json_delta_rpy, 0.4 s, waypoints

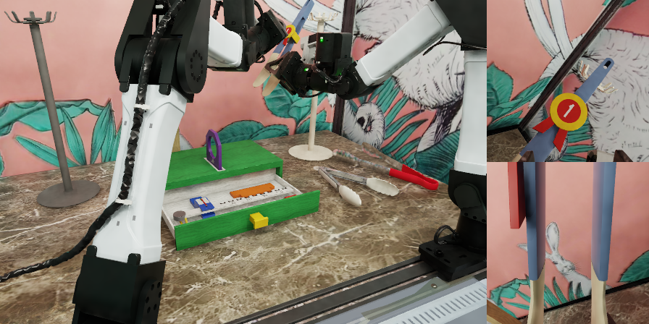R 496 -156 276, 96 27 -1, 19 -72 -67, 39. L 476 -138 372, 64 -76 13, -65 -44 61, 54. Camera -320 291 410, 84 -37 -38, -40 -91 0

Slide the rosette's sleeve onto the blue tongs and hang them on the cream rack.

{"right": {"position": {"x": -1.2, "y": -4.6, "z": -6.9}, "rotation": {"roll": 0.3, "pitch": -0.7, "yaw": 0.6}, "grip": 0.00}, "left": {"position": {"x": 0.0, "y": 0.0, "z": -0.4}, "rotation": {"roll": 0.2, "pitch": 0.0, "yaw": 0.0}, "grip": 0.56}}
